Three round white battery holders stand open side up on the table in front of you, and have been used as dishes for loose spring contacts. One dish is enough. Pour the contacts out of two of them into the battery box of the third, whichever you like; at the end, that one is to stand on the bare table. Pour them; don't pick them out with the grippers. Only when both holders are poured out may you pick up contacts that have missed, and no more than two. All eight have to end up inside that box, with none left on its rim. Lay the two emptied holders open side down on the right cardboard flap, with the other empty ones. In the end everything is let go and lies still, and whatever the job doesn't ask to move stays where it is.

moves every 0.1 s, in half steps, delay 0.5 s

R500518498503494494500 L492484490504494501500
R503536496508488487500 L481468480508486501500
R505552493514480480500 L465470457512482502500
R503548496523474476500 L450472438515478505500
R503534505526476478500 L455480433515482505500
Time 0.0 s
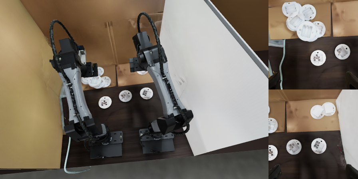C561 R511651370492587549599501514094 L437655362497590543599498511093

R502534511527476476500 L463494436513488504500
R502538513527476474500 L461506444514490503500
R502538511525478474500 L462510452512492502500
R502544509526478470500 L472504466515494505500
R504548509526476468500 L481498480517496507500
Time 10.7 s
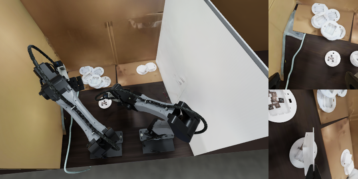C561 R474700356469577556508444582002 L420654343480582553593500536093

R442494473498482524499
R453498477496482524499
R457498480496482524499
R459498480496482524499
R462494485498482522499
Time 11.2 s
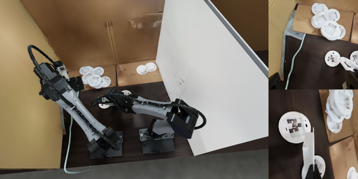C561 R464700349454574549504446584002 L420654343480582553593500536093

R463490489500484520499
R469488492501486518499
R470492495501486518499
R474496495499484518499
R476500498499482518499
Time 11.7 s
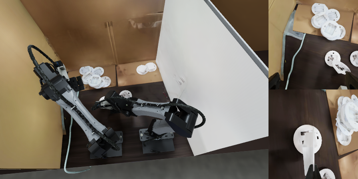C561 R458703344443571541500450587002 L420654343480582553593500536093

R478494498501486516499
R478488498503488515499
R480482500504492511499
R481482505504494509499
R485484505504496509499
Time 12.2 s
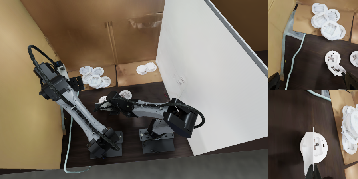C561 R456705342435568534497453588002 L420654343480582553593500536093

R485484505504498509499
R487486506503498507499
R491492504
R496496501
R498494502
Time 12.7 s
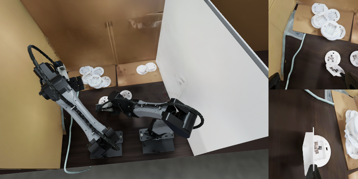C561 R455705341431566530494454589002 L420654343480582553593500536093

R498494502
R498494502
R498494502
R498494502
R498494502
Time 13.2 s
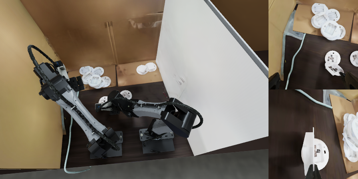C561 R454704342429564530495453588002 L420654343480582553593500536093

R498494502
hold
hold
hold
hold
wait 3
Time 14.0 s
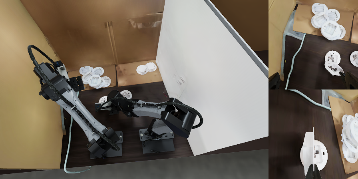C561 R453704342429563530495453588002 L420654343480582553593500536093

R498500502492506499499
R493498503484510499499
R489502506471520501499
R490514508463528501499
R496526509455534502499
R498532510453538503499
R498528512452540505499
R496524511454540508499
R498518512453540510499
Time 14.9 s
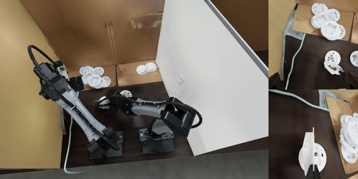C561 R451701343429564530500458591002 L420654343480582553593500536093

R498514510455540512499
R500512510457542514499
R501512508456542516499
R502514511456542518499
R502512511458540521499
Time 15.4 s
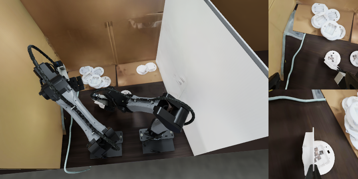C561 R450705346434569528522482596002 L420654343480582553593500536093

R500512510461540523499
R500512510463540526499
R504516509462538528499
R511524508460538527499
R511522506462536532499
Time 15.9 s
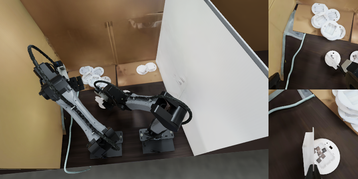C561 R451707349434570528548511587002 L420654343480582553593500536093

R509518504463534534499
R509514504467532537499
R509508506468532539499
R507506505470530543499
R507504505471528546499
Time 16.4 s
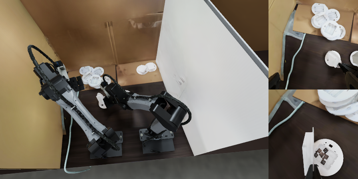C561 R452708351430565530562534571002 L420654343480582553593500536093

R507492505472526542499
R505482505473524538499
R509444516474528522499
R520418526470530507499
R532416545470532499499
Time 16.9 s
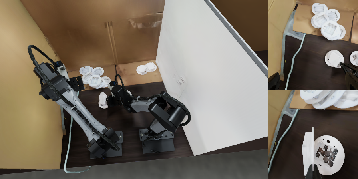C561 R455711352424556533565559548002 L420654343480582553593500536093

R546444557467532492499
R558502547460530483499
R563536542459526482499
R556538547463522489499
R555536557469522494499
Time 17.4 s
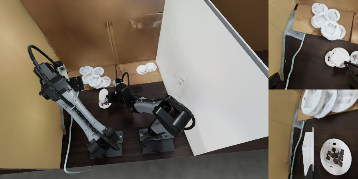C561 R456701355421547538559576527002 L420654343480582553593500536093

R537528539478514498499
R531528540483512503499
R532530547486514508499
R535536561488518512499
R527524554492514511499
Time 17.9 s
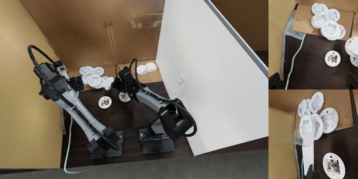C561 R466694369431556546564577501002 L420654343480582553593500536093

R521524553497514516499
R519528554500514520499
R525540564502518523499
R522540547501514518499
R516548533502514521499
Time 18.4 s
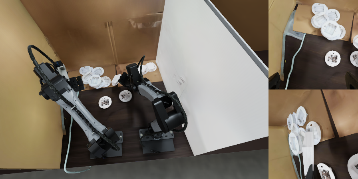C561 R477701380437561548561577482002 L420654343480582553593500536093

R509548528506514523499
R511552526506514525499
R511546526506514523499
R506528521509512520499
R501518514511508518499
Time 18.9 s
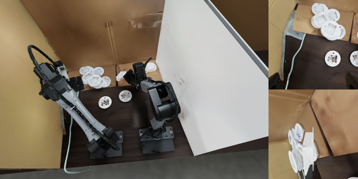C561 R481708390437555555550583475002 L420654343480582553593500536093

R499516506510506514499
R502520502506506511499
R502522498504506509499
R502522498502504509499
R505526495501504506499
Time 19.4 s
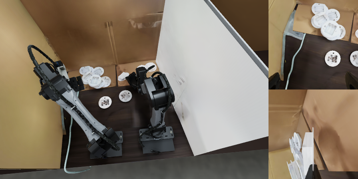C561 R483717394436548560539587471002 L420654343480582553593500536093

R505526495
R504522491
R504518491
R504516489
R504518489
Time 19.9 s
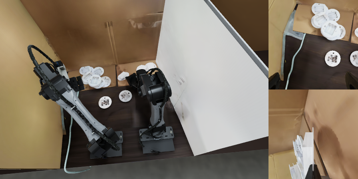C561 R482720396435542563532591473002 L420654343480582553593500536093

R504518487
R504520487
R504518489
R503510494
hold
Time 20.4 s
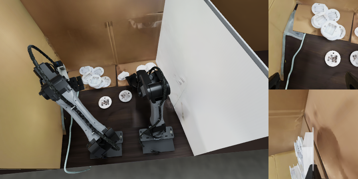C561 R482720396435540564531592474002 L420654343480582553593500536093

hold
hold
hold
R500502500500500498540
R500502500500500498540
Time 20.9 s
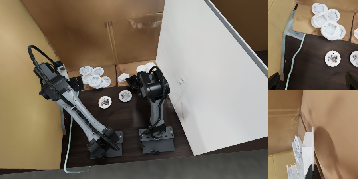C561 R483723395435541564531591473002 L420654343480582553593500536093

R500502500500500498540
R500502500500500498520
R500500500500500498512
hold
hold
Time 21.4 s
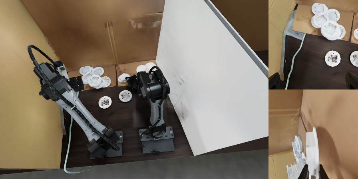C561 R483723395435541564531591473028 L420654343480582553593500536093

hold
hold
R512500488
R524500478
R532484467
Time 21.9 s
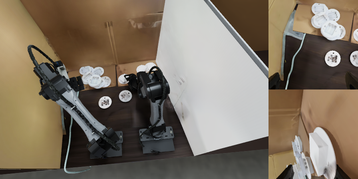C561 R483723395435541564531591473059 L420654343480582553593500536093

R534466461498500498500
R525440440495500495500
R514422421493498493500
R509440408489498492500
R508474402481500490500
R502508399474502489500
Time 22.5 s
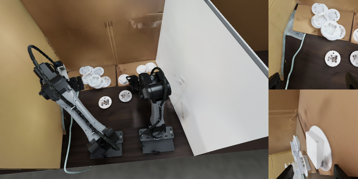C561 R488723390437543564532590471059 L420654343480582553593500536093

R502526399472504487500
R502528409476506489500
R506532424477506490500
R507534438479508492500
R508528455483508493500
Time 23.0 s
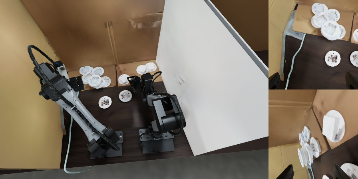C561 R490706378437542565534591475059 L420654343480582553593500536093

R506530469487508496500
R506530481489508496500
R503530486491508496500
R500524490492506499500
R499520492494506499500
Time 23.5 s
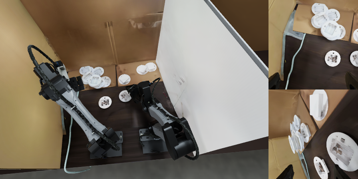C561 R489708361439551561540586467059 L420654343480582553593500536093

R499516494496504499500
R496512497
R496506499
hold
R497494504
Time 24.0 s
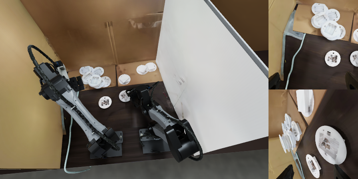C561 R489713358442557559542582462059 L420654343480582553593500536093

R497494504
R498494502
R498496502
R498496502
hold
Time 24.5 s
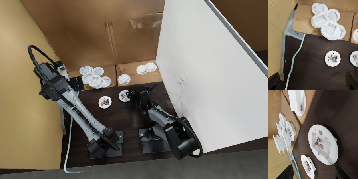C561 R489716357444559558544581460059 L420654343480582553593500536093

hold
hold
hold
R500508498500500500534
R498518498500500500534
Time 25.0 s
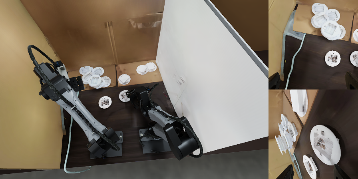C561 R489716357443557559542582461059 L420654343480582553593500536093

R498526498500500500517
R498526500
R495514505
R492504511
R484498519
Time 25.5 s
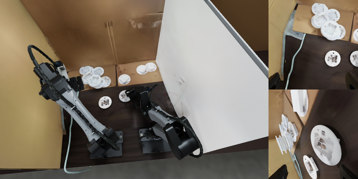C561 R489716357443557559542582461092 L420654343480582553593500536093

R482498523
R484496519
R484494521
R486494520
R484494521
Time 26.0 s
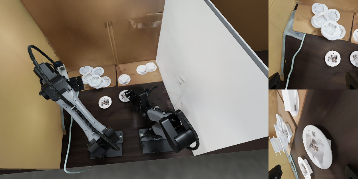C561 R488721357444558559542581460092 L420654343480582553593500536093

R486494520
R484496519
R484498519
R487498516
R494498513
